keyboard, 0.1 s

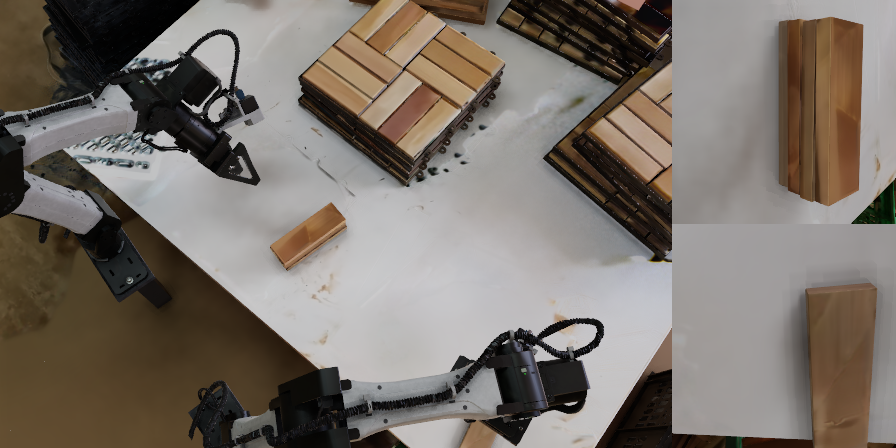R 224 989 94, 4 100 0, 83 -3 -56, 84. L -165 996 495, 67 67 -32, 44 -70 -56, 93. Camera 1125, 0 93 37, 100 0 0

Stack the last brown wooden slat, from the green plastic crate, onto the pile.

R> d4 s6
